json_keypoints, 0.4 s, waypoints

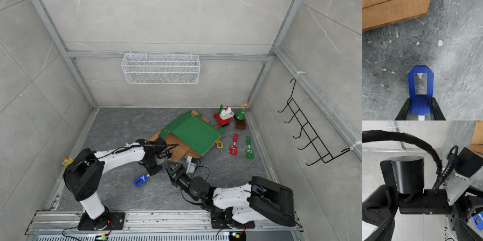R 189 3 184, 68 73 0, 0 0 -100, 74. L 228 82 41, 2 -5 -100, -84 -55 1, 25. Camera -124 -42 876, 65 -2 -76, -1 -100 2
{"right": {"points": [107.6, -84.8, 184.3, 189.6, 3.0, 230.9, 189.4, 2.9, 137.2]}, "left": {"points": [225.7, 88.2, 161.0, 209.2, 69.7, 41.5, 246.7, 94.1, 40.9]}}

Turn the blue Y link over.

{"right": {"points": [107.2, -84.9, 184.1, 189.7, 2.8, 230.1, 189.3, 2.1, 136.2]}, "left": {"points": [245.7, 123.9, 200.0, 235.0, 80.8, 88.1, 249.5, 93.8, 83.5]}}
